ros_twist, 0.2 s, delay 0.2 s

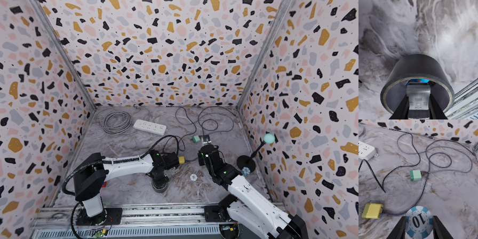R 266 -217 171, 82 3 -57, 12 -99 12, 38. L 146 24 52, -2 1 -100, -82 -57 1, 27. Camera -135 -52 887, 65 -4 -76, -3 -100 3

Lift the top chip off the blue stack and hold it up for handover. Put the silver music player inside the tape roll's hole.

right_twist: {linear: {x: 0.000, y: 0.000, z: 0.000}, angular: {x: 0.00, y: 0.00, z: 0.00}}
right_gripper: {position: 0.034}
left_twist: {linear: {x: -0.002, y: -0.001, z: -0.013}, angular: {x: 0.02, y: 0.02, z: 0.01}}
left_gripper: {position: 0.040}
